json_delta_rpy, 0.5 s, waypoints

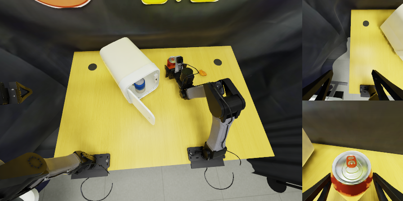R 540 -182 70, 95 22 -21, 23 -97 0, 89. L 272 474 311, 48 2 -88, 2 -100 -2, 92. Camera 58 7 717, 35 -5 -94, -7 -100 3

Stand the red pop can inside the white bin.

{"right": {"position": {"x": 3.2, "y": 2.4, "z": -20.0}, "rotation": {"roll": -0.3, "pitch": 1.2, "yaw": 0.0}}, "left": {"position": {"x": -0.1, "y": -0.2, "z": 0.2}, "rotation": {"roll": 0.0, "pitch": 0.0, "yaw": -0.1}}}
